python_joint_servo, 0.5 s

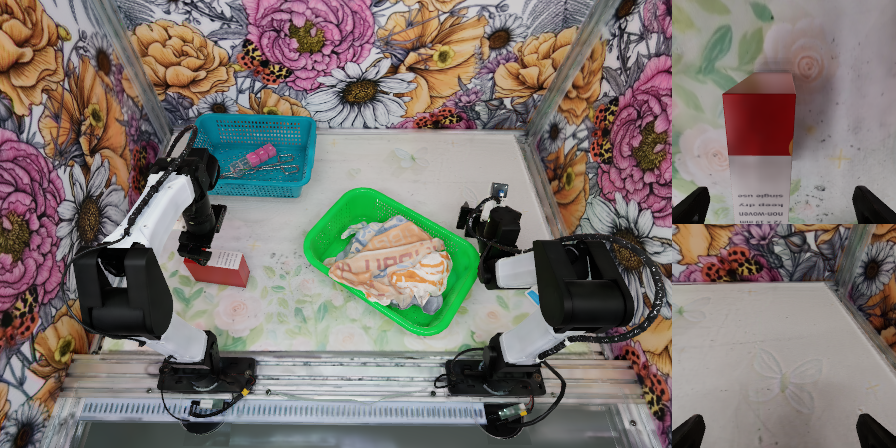R joints 1 90 20 50 12 0, 384 -338 99, 92 -21 -33, -19 -98 7, 92. L joints 0 86 69 -73 -7 -85, 254 322 133, 0 11 -99, 99 -10 -1, 87. Camera -183 27 888, 55 1 -84, 1 -100 0
right.servo_j([0.009, 1.564, 0.349, 0.865, 0.215, 0.005])
right.gripper.move(0.092)
left.servo_j([-0.006, 1.496, 1.204, -1.275, -0.115, -1.481])
left.gripper.move(0.087)

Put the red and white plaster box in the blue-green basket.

left.servo_j([-0.357, 1.534, 1.170, -1.361, -0.574, -1.854])
left.gripper.move(0.088)
